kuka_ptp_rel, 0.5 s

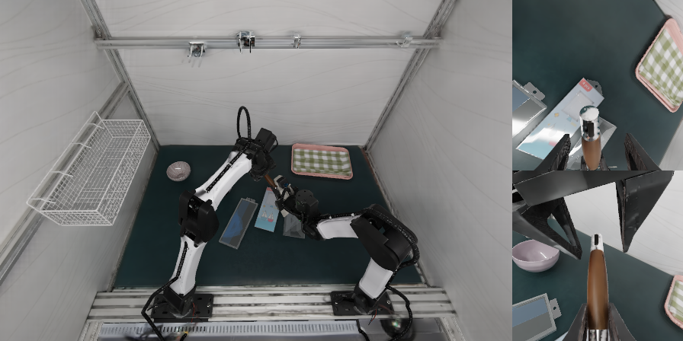R joints 38 101 40 52 3 -10, 393 -24 148, 82 54 -17, 57 -81 17, 18. L joints -33 126 128 -65 -2 -65, 441 16 186, 39 -23 -89, 44 -81 40, 50. Camera -125 60 886, 63 -1 -77, -1 -100 0

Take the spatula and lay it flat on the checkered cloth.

R: GRIP(0.0)
L: PTP_REL {A1 -0.10, A2 -0.09, A3 -0.17, A4 0.04, A5 -0.04, A6 -0.09}
L: GRIP(49.5)
